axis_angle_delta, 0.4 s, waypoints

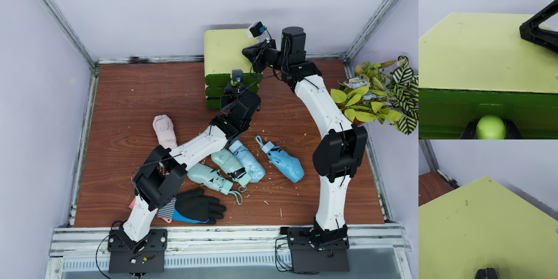R 595 -74 240, 61 68 -41, 75 -66 2, 0. L 499 -33 190, 96 4 -28, 5 -100 1, 23. Camera 15 45 927, 35 1 -93, -1 -100 -2

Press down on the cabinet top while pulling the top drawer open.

right position: 0.1 -0.3 -2.4; rotation: -0.29 0.92 -0.27 3.3
left position: -6.4 -0.2 0.1; rotation: 0.66 -0.26 -0.70 0.9; gripper: 1.3
